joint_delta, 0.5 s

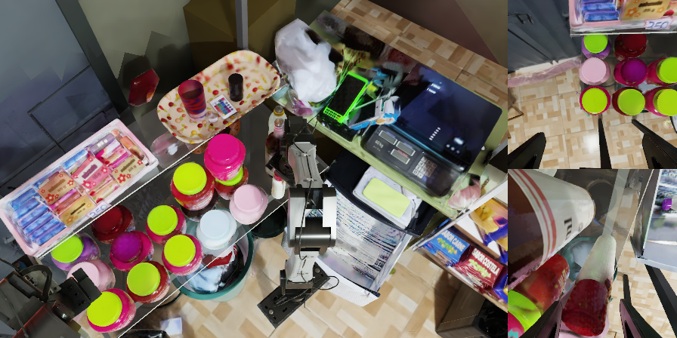R joints -39 98 69 -52 -9 39, 277 -380 171, 22 3 -98, -95 -22 -22, 56. L joints 13 77 99 -84 6 11, 276 236 407, 49 1 -87, 1 -100 -1, 92. Camera -69 16 1231, 35 -29 -89, -64 -77 0

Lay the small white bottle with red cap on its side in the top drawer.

R501445429590499433502
